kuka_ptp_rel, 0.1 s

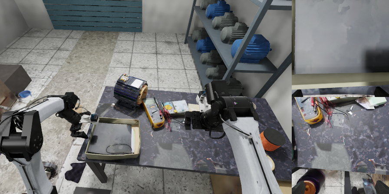R joints 3 76 91 -84 -2 4, 267 -280 271, 36 6 -93, -1 -100 -7, 95. L joints 2 115 82 -59 25 94, 361 244 47, -2 -42 -91, -100 2 2, 95. Camera -71 -63 801, 67 -1 -74, 2 -100 2

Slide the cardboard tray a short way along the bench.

R: PTP_REL {A1 1.45, A2 0.67, A3 -0.33, A4 0.31, A5 0.08, A6 2.20}
L: PTP_REL {A1 -0.69, A2 -0.01, A3 -0.27, A4 0.60, A5 0.06, A6 -0.73}
